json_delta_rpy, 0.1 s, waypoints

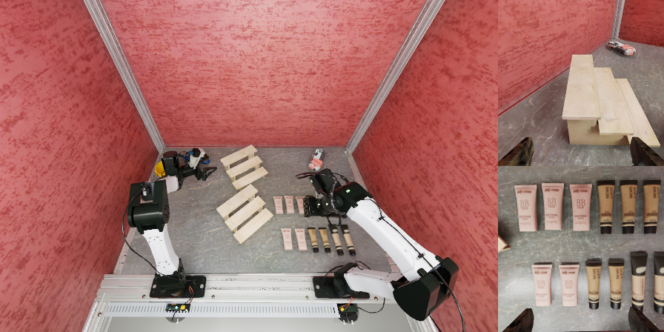R 233 -215 189, 31 0 -95, 0 -100 0, 78. L 492 227 154, 54 -81 -21, -83 -56 0, 81. Camera -120 50 894, 63 -1 -78, 0 -100 1

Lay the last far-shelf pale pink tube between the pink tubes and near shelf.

{"done": true}
